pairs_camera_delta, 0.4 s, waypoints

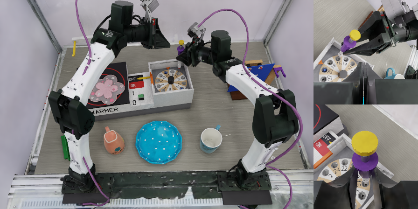R 100 -204 936, -76 -36 54, 62 -66 43, 20. L 35 -226 829, 87 -17 46, 49 38 -79, 0. Camera 938, -3 -51 -86

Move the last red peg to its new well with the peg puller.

R: position x=+0 y=+1 z=-5 rotation rx=+2.6 ry=-0.2 rz=-0.8 grip=-20 | L: position x=+7 y=-8 z=+13 rotation rx=-2.4 ry=-1.9 rz=-0.1
